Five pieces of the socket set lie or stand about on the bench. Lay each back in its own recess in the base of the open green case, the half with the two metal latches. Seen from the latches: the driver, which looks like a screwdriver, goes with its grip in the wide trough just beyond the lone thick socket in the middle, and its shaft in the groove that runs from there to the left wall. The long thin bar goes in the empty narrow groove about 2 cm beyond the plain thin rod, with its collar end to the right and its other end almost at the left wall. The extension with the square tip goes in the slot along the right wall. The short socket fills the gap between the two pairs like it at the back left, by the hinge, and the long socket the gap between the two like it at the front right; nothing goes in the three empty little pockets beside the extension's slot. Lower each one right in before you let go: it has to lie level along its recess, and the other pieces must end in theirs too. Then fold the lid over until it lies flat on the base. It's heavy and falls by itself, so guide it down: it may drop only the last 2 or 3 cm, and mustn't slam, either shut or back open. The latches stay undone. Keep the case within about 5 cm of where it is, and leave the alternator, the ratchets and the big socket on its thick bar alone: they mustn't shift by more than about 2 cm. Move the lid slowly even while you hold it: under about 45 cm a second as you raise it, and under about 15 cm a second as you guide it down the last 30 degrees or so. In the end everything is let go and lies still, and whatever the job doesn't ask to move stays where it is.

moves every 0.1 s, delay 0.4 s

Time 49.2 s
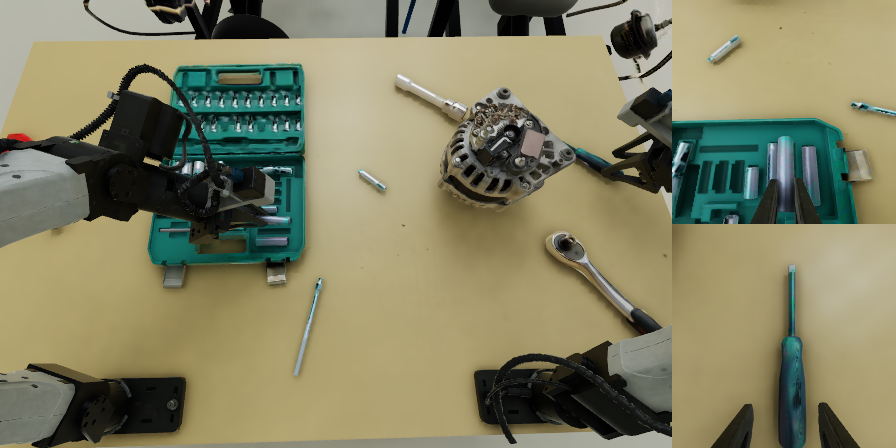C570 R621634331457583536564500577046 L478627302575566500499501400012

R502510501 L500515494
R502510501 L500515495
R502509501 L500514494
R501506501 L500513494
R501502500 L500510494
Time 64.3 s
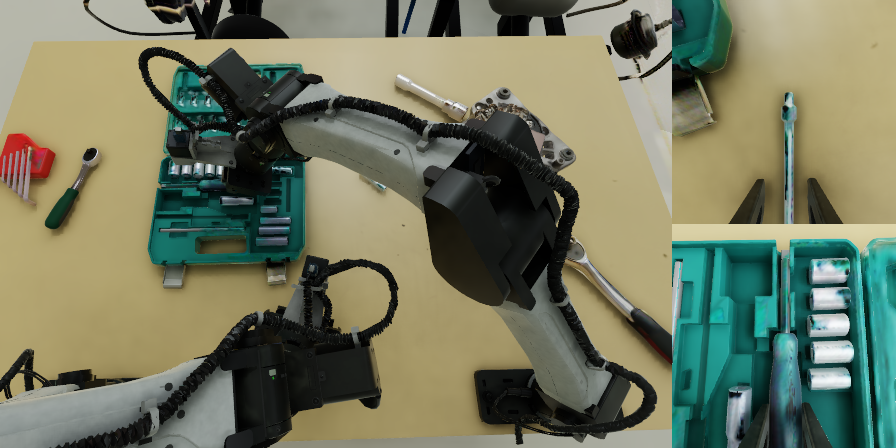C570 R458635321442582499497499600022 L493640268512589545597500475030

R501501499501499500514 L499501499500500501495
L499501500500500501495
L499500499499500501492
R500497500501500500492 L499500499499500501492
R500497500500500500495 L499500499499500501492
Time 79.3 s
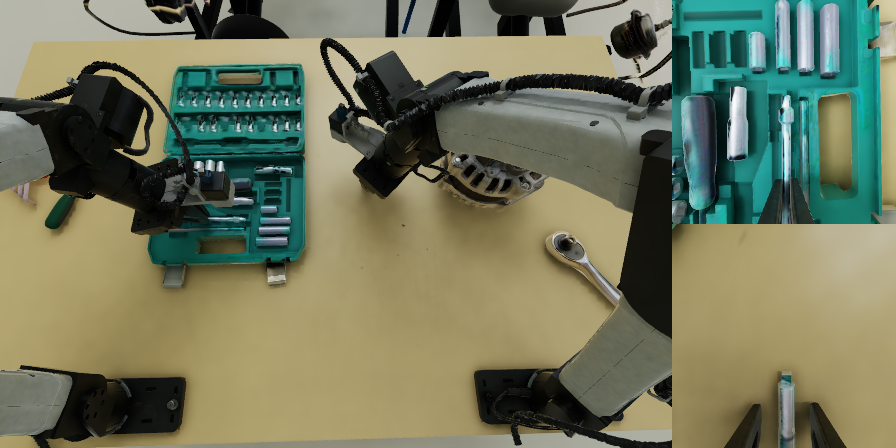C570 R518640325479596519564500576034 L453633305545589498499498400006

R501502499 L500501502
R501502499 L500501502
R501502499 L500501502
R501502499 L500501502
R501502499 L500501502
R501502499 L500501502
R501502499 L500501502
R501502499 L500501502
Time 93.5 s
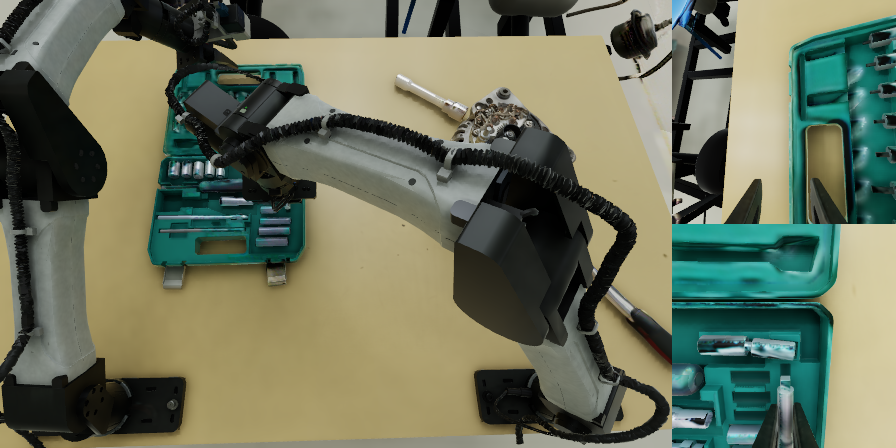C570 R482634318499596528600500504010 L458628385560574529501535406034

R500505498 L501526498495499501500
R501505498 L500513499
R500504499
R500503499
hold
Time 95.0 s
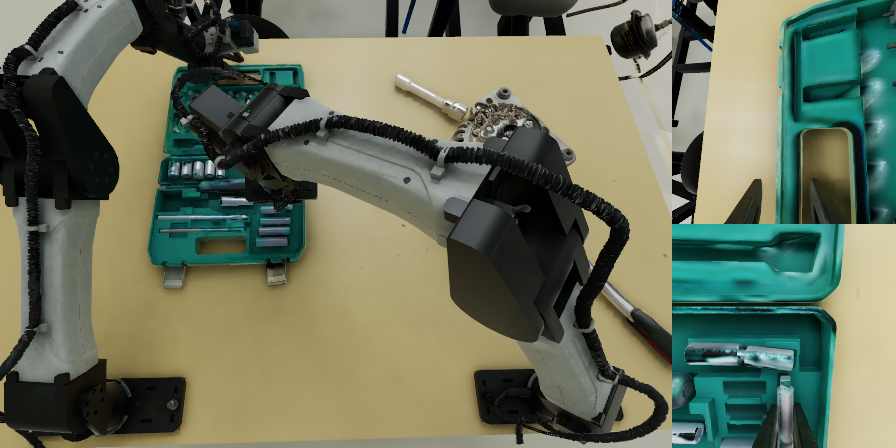C570 R483636319500596528600499504010 L459637385559576527503532405034

L500498499500501500494
L500498500501501500494
L500497501501501500494
L500497501501501499494
L500497501501500499494
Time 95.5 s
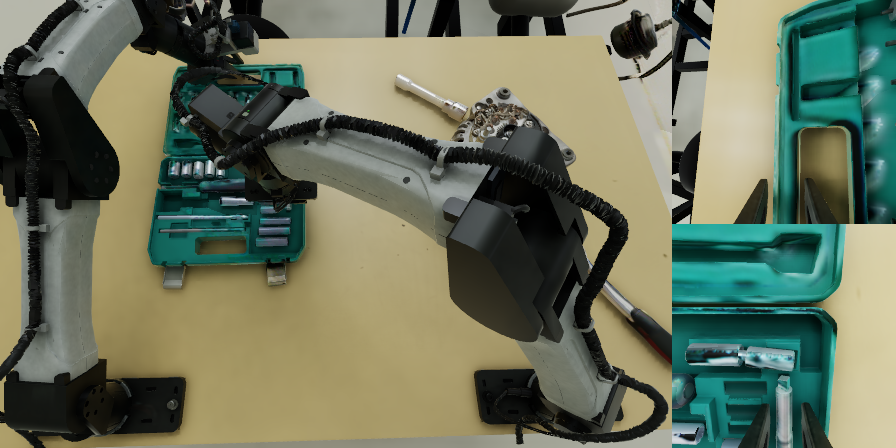C570 R482636319499596528600499504022 L459637385558577526503531405025

L500498501501500499494
L500498501501500499495
L500498500501500500495
L500499500501500500507
hold
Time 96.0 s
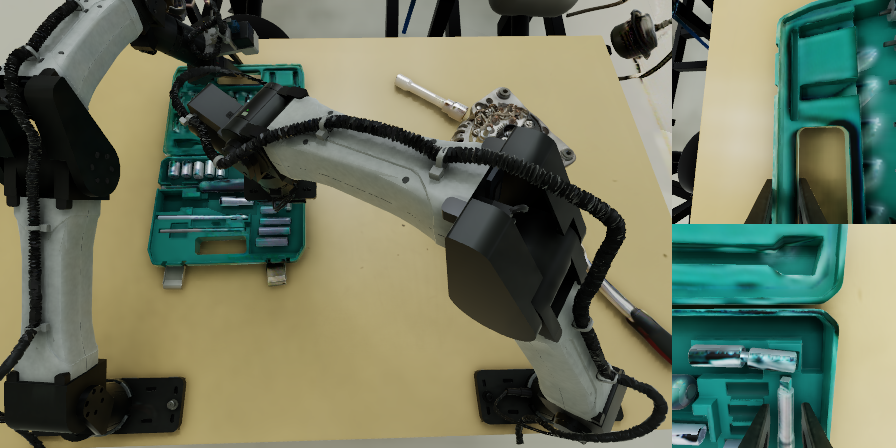C570 R482636319499596528600499504022 L459637385558577526503530405017

R501497500
R501494500
R501486499
R502479498
R505470500500498500500
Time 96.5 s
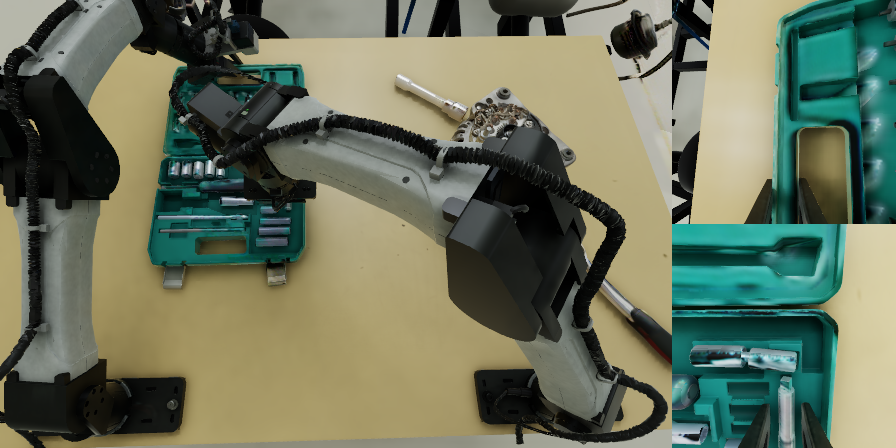C570 R482635319499596528600500504022 L459637385558577526503530405017

R509463502500497500500
R514458506502492501500
R518451512503489502500
R519449513504488504500
R519442516505485506500
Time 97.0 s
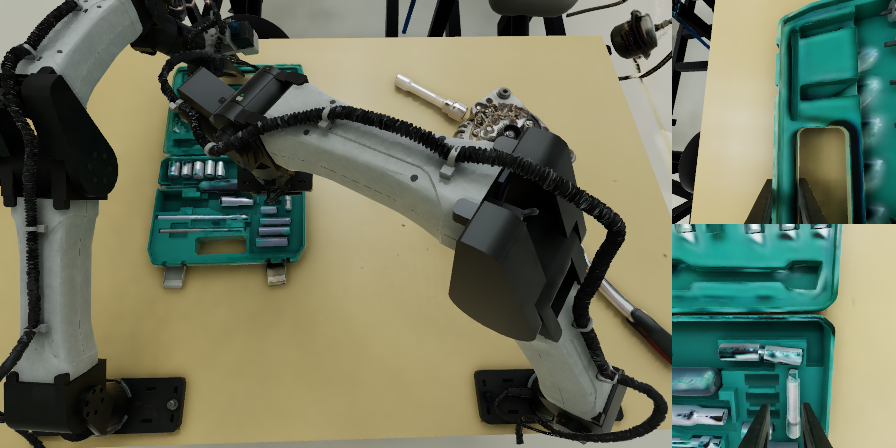C570 R481630320498596529600501504022 L459637385558577527503531405017

R517438516506483508500
R517438516507481508500
R512449511506484507500
R511450511507481507500
R511448512507479508500
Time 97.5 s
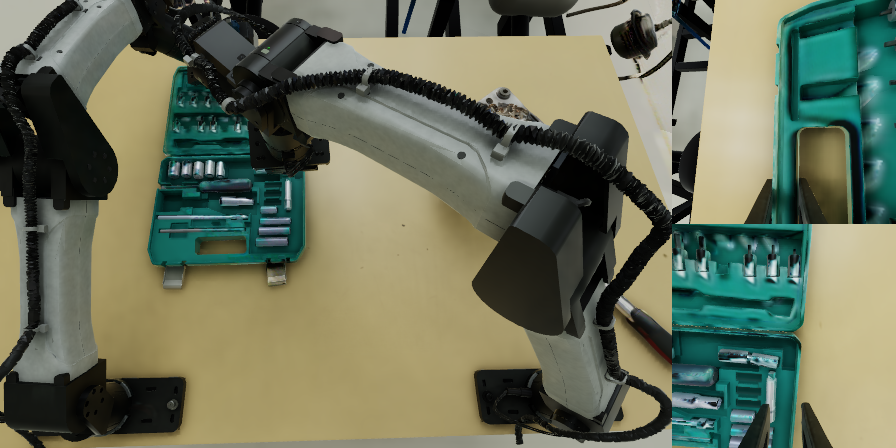C570 R487620326494595531599502512022 L459637385558577527503531405017

R511449511507479508500
R510447512509477510500
R508449509511474512500
R503455504512471513500 L500498499
R499462502513470514500 L500497499
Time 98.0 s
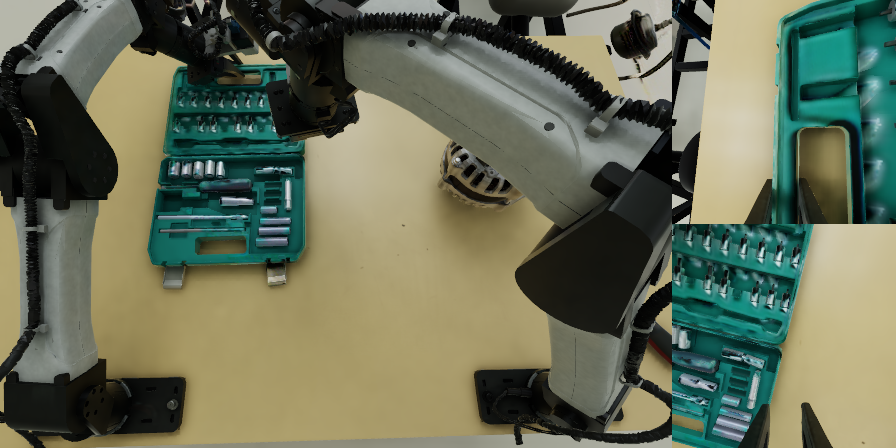C570 R493608332485593533596505529022 L459637385558577527503531405017

R495469502514469515500 L500495499501500500500
R492472503515469515500 L500492498
R491471504516468516500 L500488498503500500500
R490468504517468517500 L499483499504500500500
R490466503518468518500 L500480499504500500500
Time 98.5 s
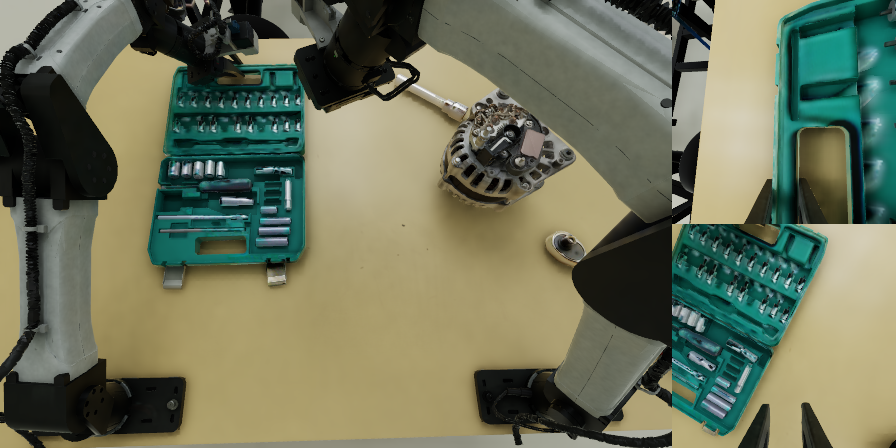C570 R498599336469589533585510552022 L459637385558577527503531405017

R490466501518469518500 L500477499504500500500
R490468499515475515500 L500477500504500500500
R490468498515475515500 L500474500504500500500
R490469497516473516500 L500471500505500500500
R492470497517471517500 L500470500505500500500
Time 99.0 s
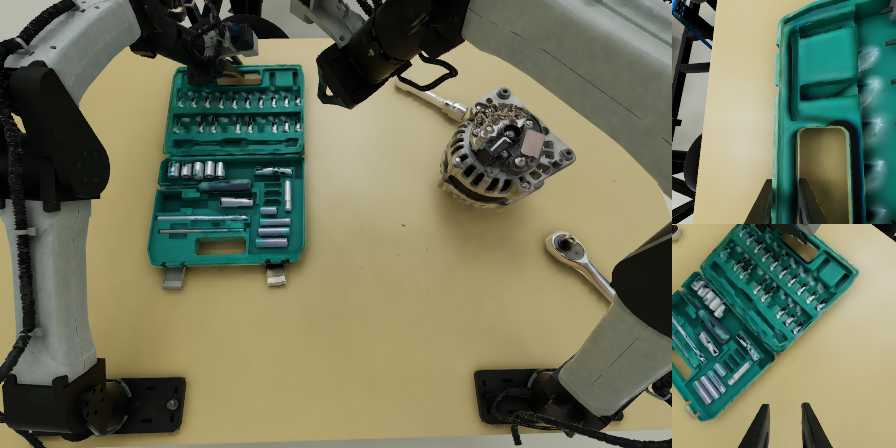C570 R499598338450582527563514576022 L459637384558576529503533406018

R494472497517470517500 L500470501505500500500
R494475496516469517500 L501471502505501499500
R493477495516468517500 L501471502505501499500
R492479496515470516500 L501470502504500499500
R492483496513472514500 L501471502504500499500
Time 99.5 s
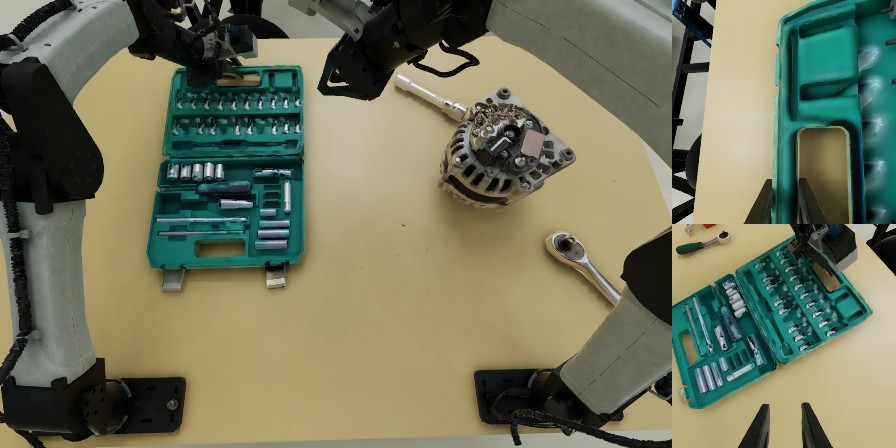C570 R499594338434573519540512591022 L459637384558576529503534406018

R493487493509477511500 L501472502504500499500
R495489491507481510500 L501475502504500499500
R496490490504486508500 L501482502
R497490491503490507500 L501491503
R497490493502493506500 L501499503
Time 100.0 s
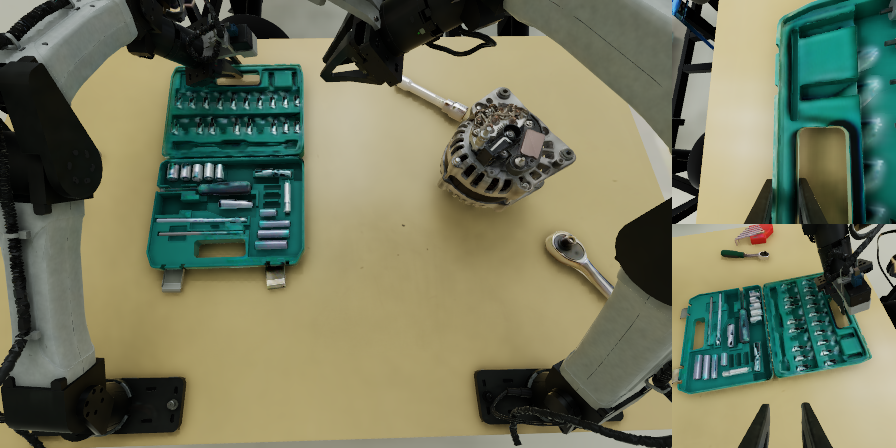C570 R498590340422562508511501599022 L459635384558576530503535406017

R498491493501495506500 L501501503
R498491494501495505500 L501501503
R498491494501495505500 L501501503
R499492495501496504500 L501501503
R499493497500498503500 L501501503
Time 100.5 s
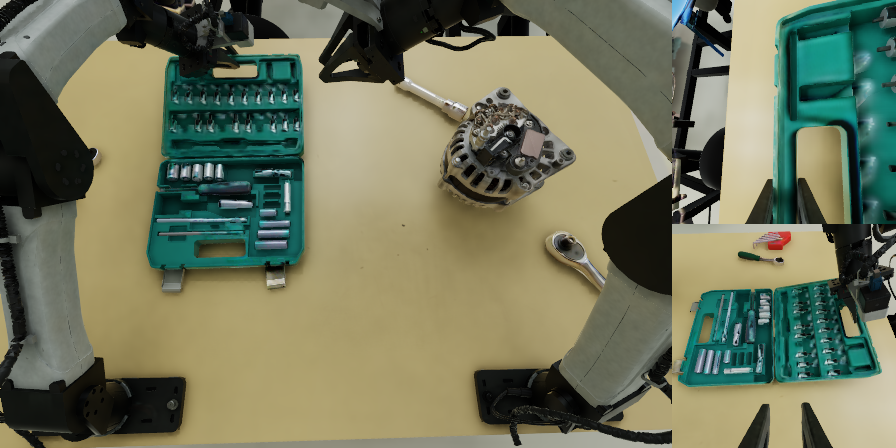C570 R498589339419559502501498600022 L459629383558575531501538407016

R500495498 L501501503
R500496499 L501501503
R500497499 L501502503
R500498500 L500502503
R500498500 L501502503
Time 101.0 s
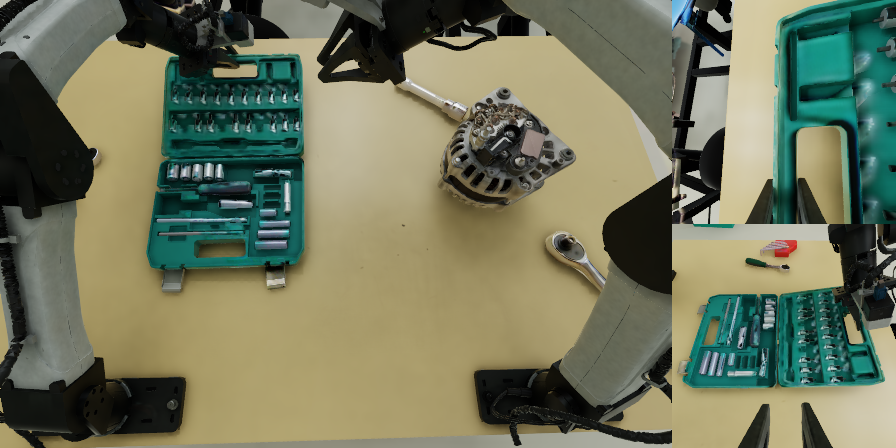C570 R497588338417556499497498600022 L459629383558575531502537407016

R500498500 L501503503
R500498500 L501502503
R500498500 L501503503
R500498500 L501502503
R500498500 L500502503
R500498500 L500502503
L501502503
R500498500 L501500502
L500498502502501500500
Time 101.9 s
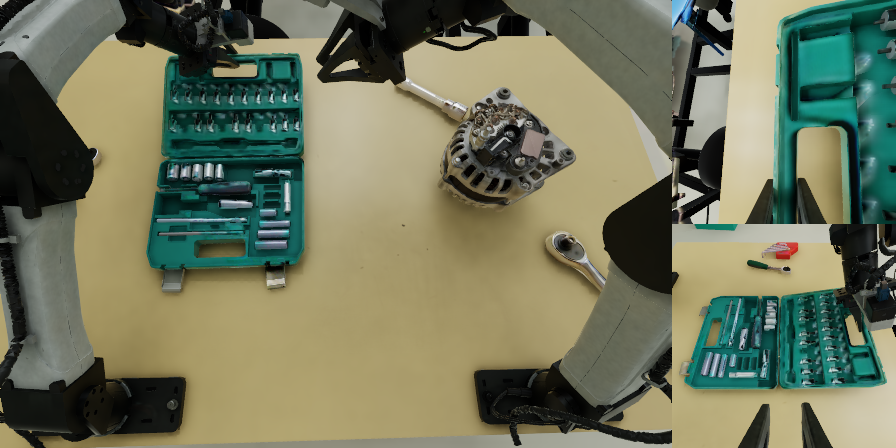C570 R497588337417555498497498600022 L459629383558575531503537407016

L500492500504501500500
L500486499505501500500
L500479497508501500500
L500471495510501501500
L500464493513501501500
L500459491514501502500
L500458490514501502500
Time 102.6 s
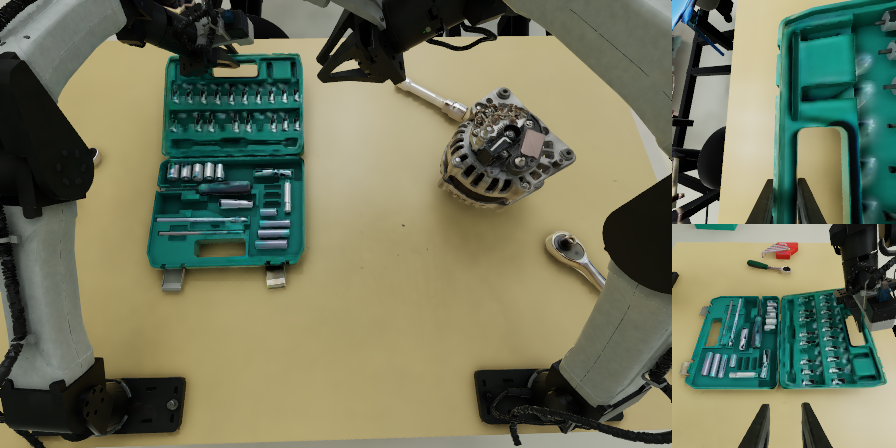C570 R497588337417555498497498600022 L459629383559575532503537407016

L500460489514501503500
L500462488514501503500
L500464487515501503500
L500464485515501503500
L500465484516501503500
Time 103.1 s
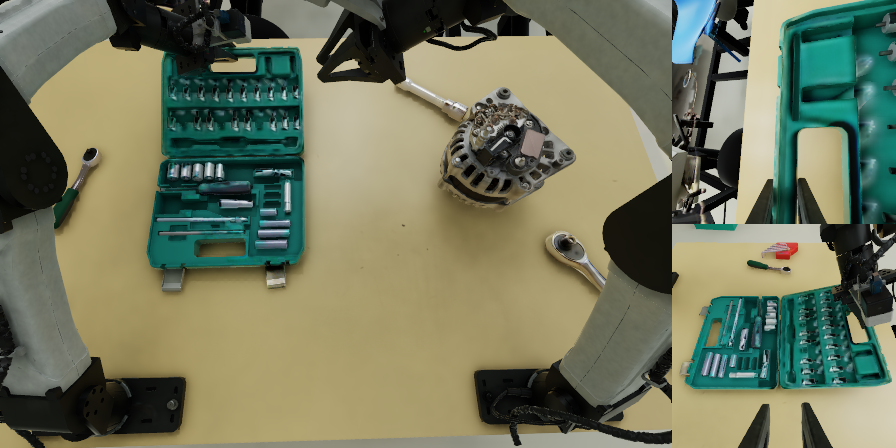C570 R497588337417555499497498600022 L459624383559570540504547412017

L500466483516500503500
L500468482516500504500
L500469481515500504500
L500470480515500504500
L500471479516500504500
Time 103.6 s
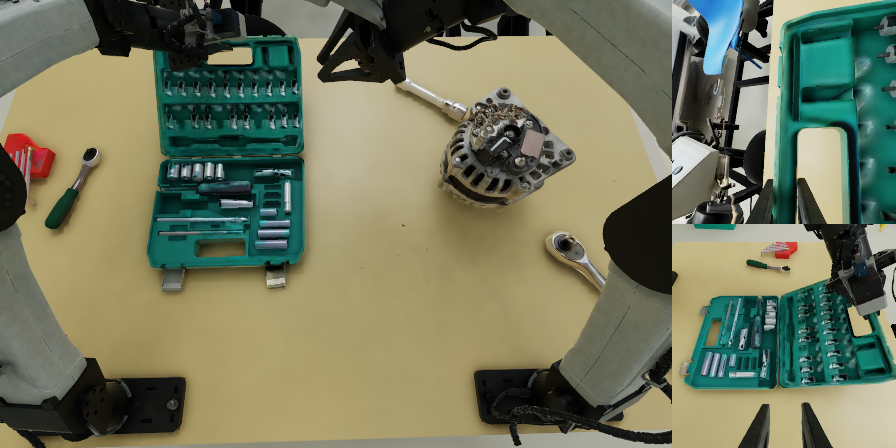C570 R497588338417556499497498600022 L459615380560562551504561421016

L500472478517499504500
L500473476518499504500
L500474475518499504500
L500476474518499504500
L500477473518499504500
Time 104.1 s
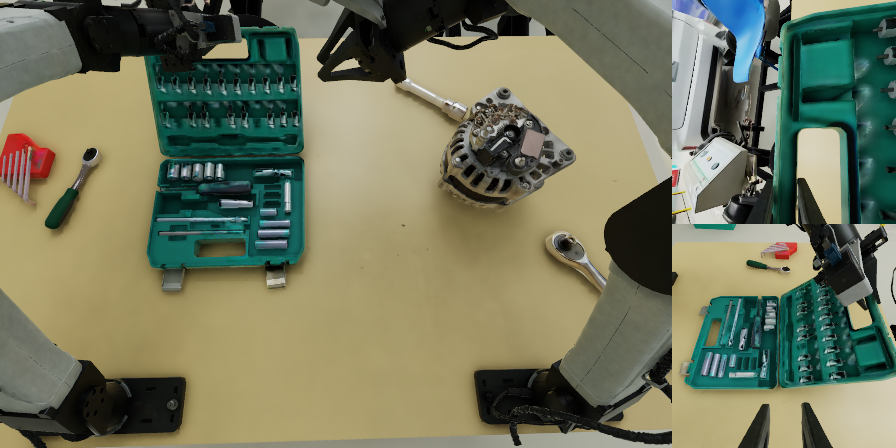C570 R497587337417556499497498600022 L459607376560553561504574432016

L500479471519499504500
L500480469520498504500
L500481466521498504500
L500482463522498504500
L501484460524497504500
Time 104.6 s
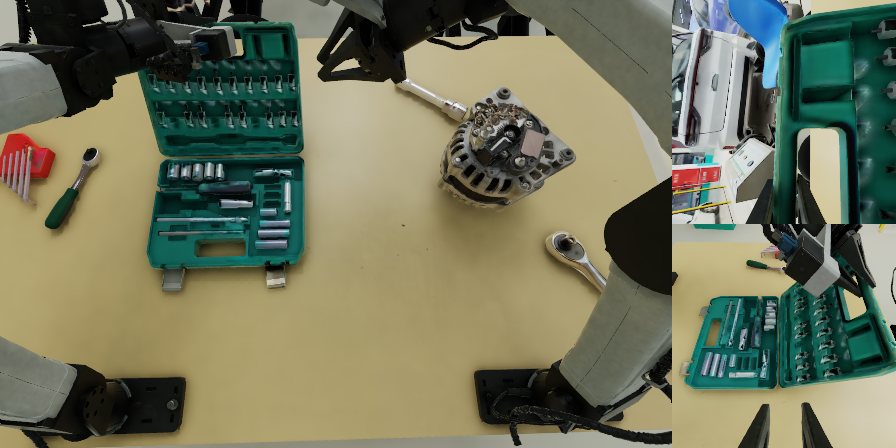C570 R497587337417556499497498600022 L460598369559539570503586450016

L501487458525497504500
L501490458524497504500
L501494462521497504500
L500498467518496504500
L500501476512496503500
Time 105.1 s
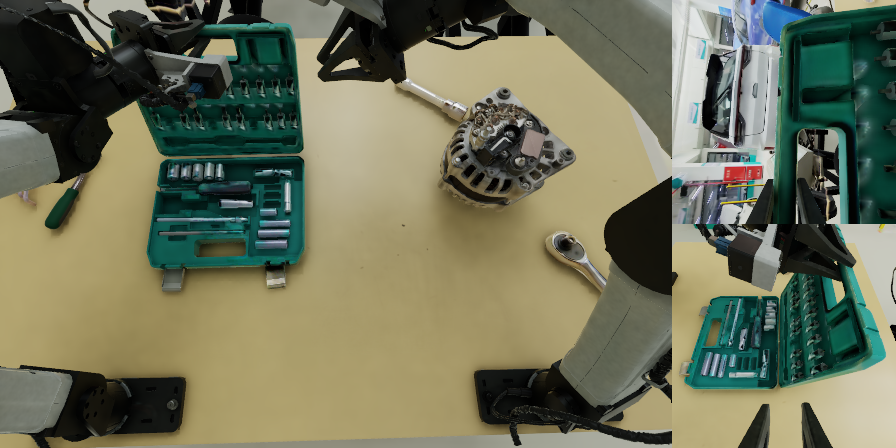C570 R497587337417556499497498600022 L460590357559518578503597476016

L500502479511496503500
L500504480509496503500
L500504480509496503500
L500504481508496503500
L500505482507496503500
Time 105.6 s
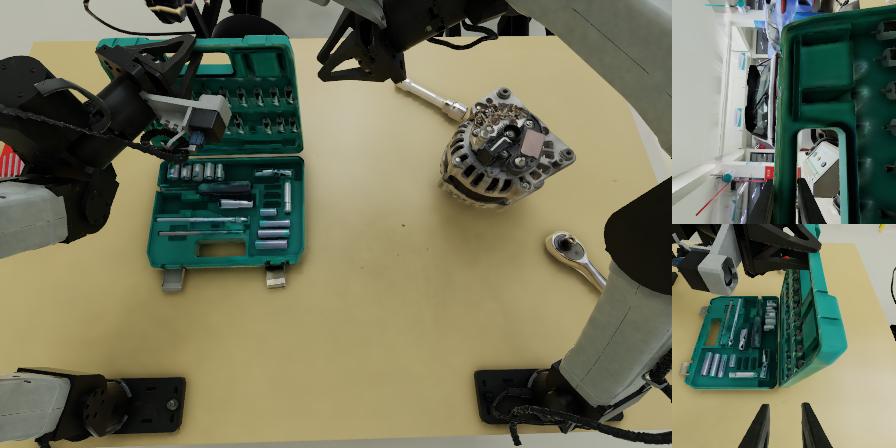C570 R497587337417556499497498600022 L460585347560499580502600499016

L500505485506496503500
L500505485506496503500
L500506484506496503500
L500506485506496503500
L500506488504496502500
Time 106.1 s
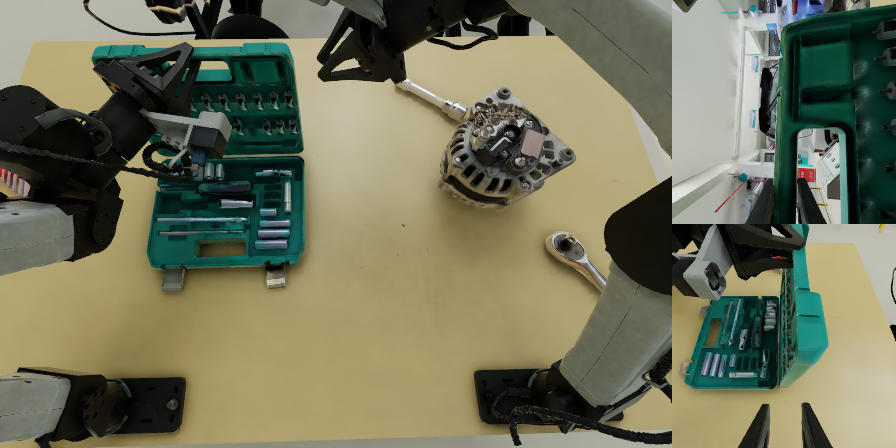C570 R497587337417556499497498600022 L460584343560492580502600509016

L500506491503496502500
L499506492502496502500
L499507493502496502500
L498507493502495502500
L498506495501496502500
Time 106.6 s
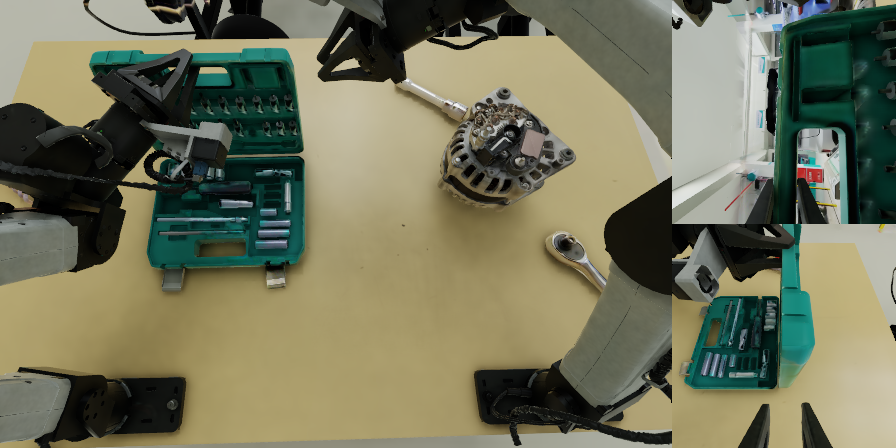C570 R497587337417556499497498600022 L461584340560488579501599514016

L498506498499496502500
L498507500498497502500
L498507500498498502500
L498507500497499502500
L498507500497499502500
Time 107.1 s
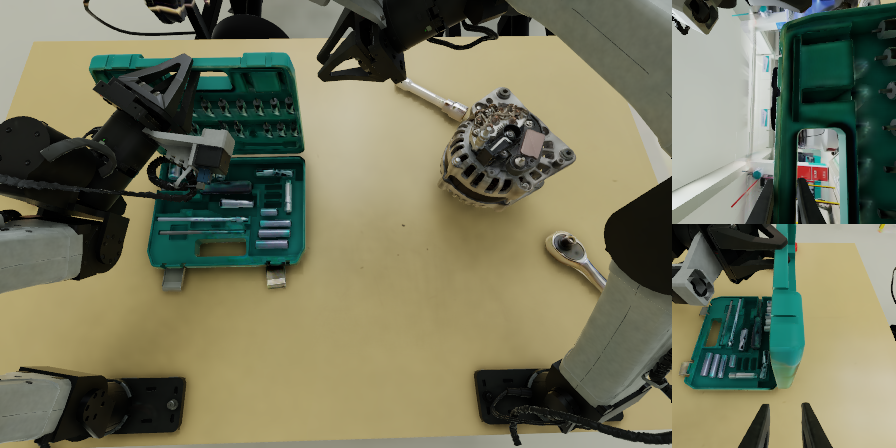C570 R497587337417556499497498600022 L461584338559486580501599517016

L499507500497500501500
L499507501497500501500
L499506501496500500500
L499506501496500500500
L499506502496500500500
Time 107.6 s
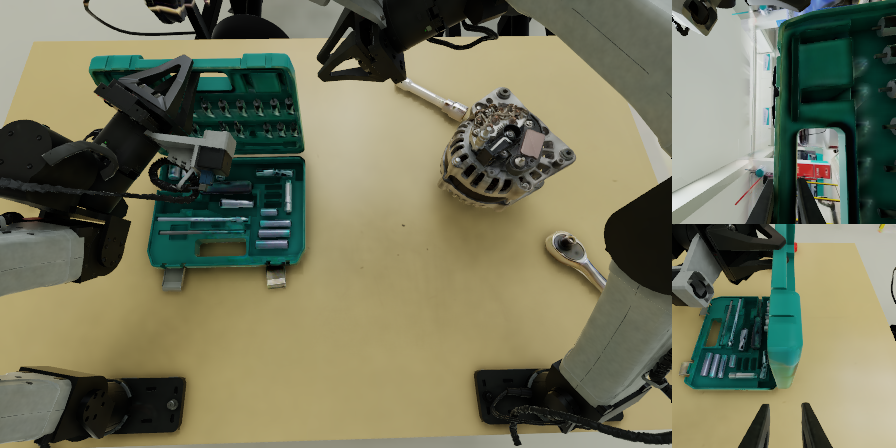C570 R497587337417556499497498600022 L461584338558485580500598518016

L499506502497500500500
L499506502
L498506502
R499501500500500500522 L498506502
R497502499500500501522 L499506502
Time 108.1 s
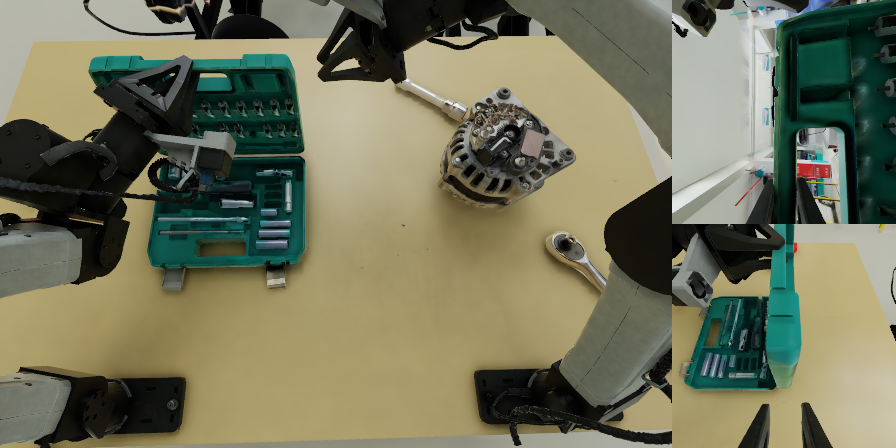C570 R497587337417556499497498600022 L461584337558486580499598518016

R492505498500500501512 L499505502
R487508498 L499505502
R481513496 L499505502
R477517495498499500500 L500504501
R483516497 L500504501
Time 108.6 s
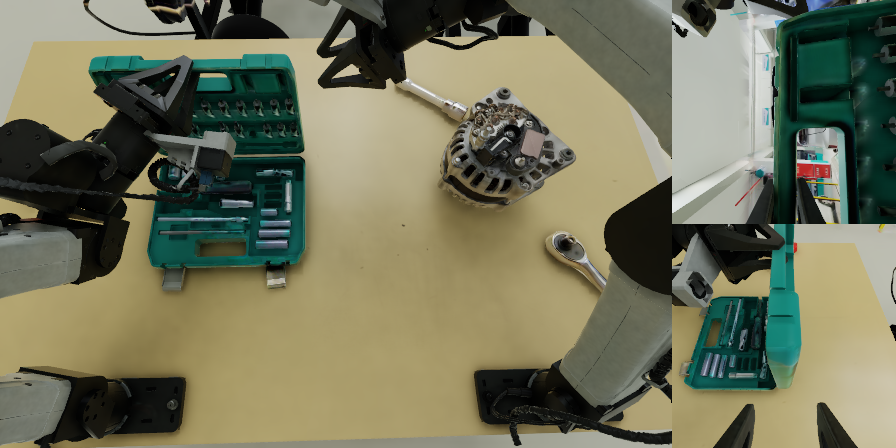C570 R497587338417555499497497600044 L461584337558486580499598518016

R485518500 L500504501
R487522503 L500504501
R486526503 L500504501
R488527502497501498500 L500504501
R489530502497501498500 L500503501
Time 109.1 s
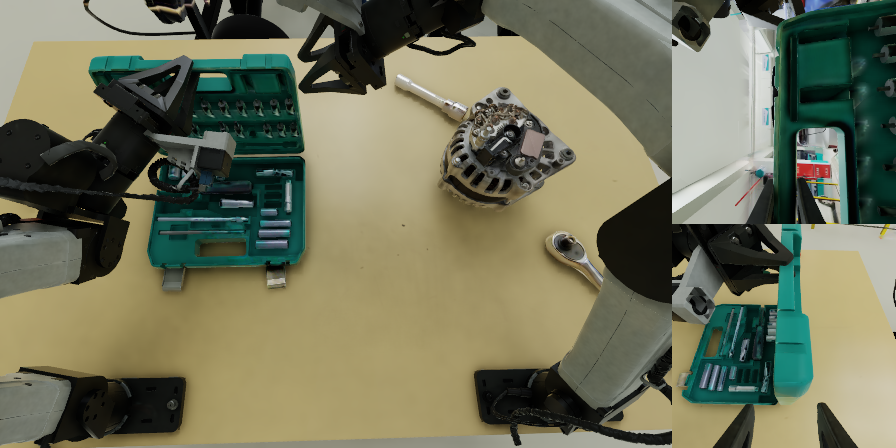C570 R491587336416554499496496600044 L461584337558486580499598518016

R490531503496501497500 L500503501
R490532503496501497500 L500503501
R489531502496501497500 L500503501
R489533503496501497500 L500503501
R490535503496501497500 L500503501
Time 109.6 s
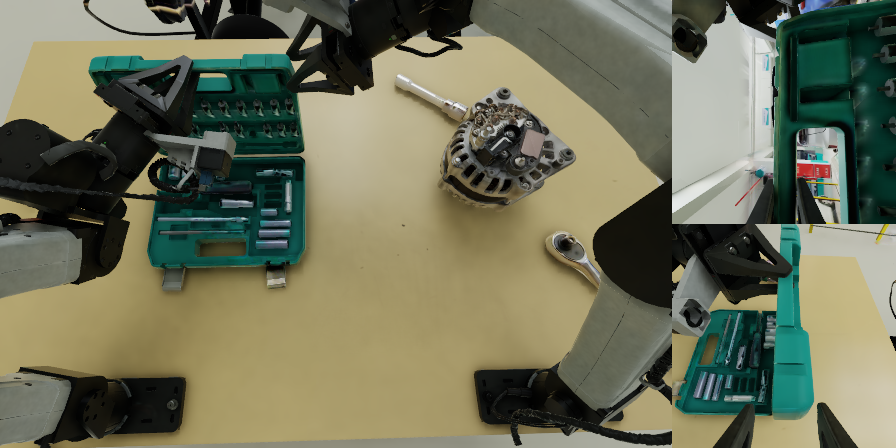C570 R487587336415553500497495600044 L461584337558486580499598518016

R493535503495501497500 L500503501
R495535503495500496500 L500503501
R496533503495500496500 L500503501
R496532503495500496500 L500503501
R496530503496500497500 L500503500
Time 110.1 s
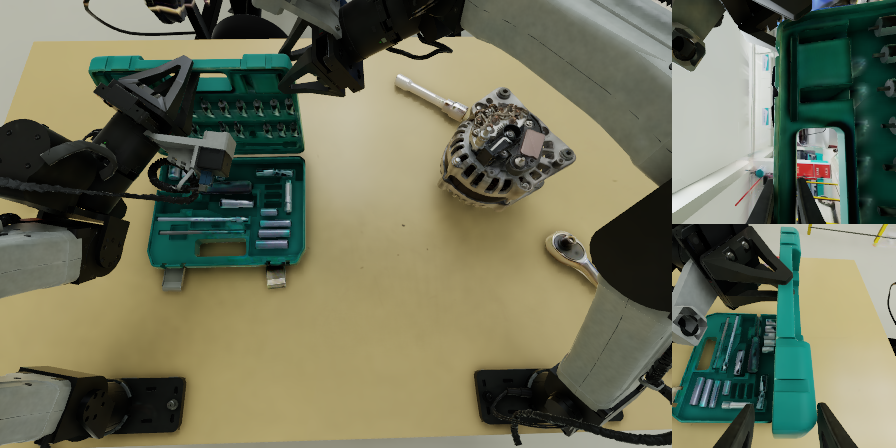C570 R485588336415552501497494600044 L461584337558486580499598518016

R496529503496500497500 L500503500
R497525502497500497500 L500503500
R498519501497500498500 L500503500
R499509500 L500503500
L500503500
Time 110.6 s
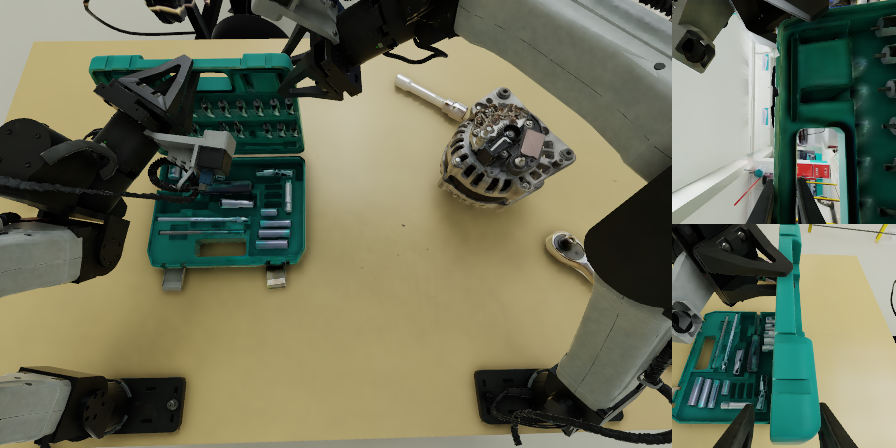C570 R484591336415553500497495600044 L461584338558486580499598517016

L500503500
L500503500
L500503500
L500503500
L500503500
